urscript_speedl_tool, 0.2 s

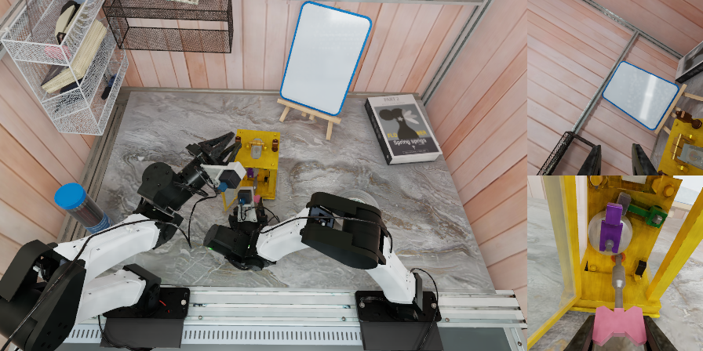R -10 787 416, 11 25 96, 98 -16 -8, 35. L -54 551 441, 70 -20 68, 46 86 -22, 25. Camera 839, 2 84 54, 100 -2 0

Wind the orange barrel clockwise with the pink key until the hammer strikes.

speedl(in_tool([0.008, 0.000, 0.018, 0.00, 0.00, 0.00]), a=5) # right
rq_move(255) # right
speedl(in_tool([0.000, 0.000, 0.000, 0.00, 0.00, 0.00]), a=5) # left
rq_move(182) # left
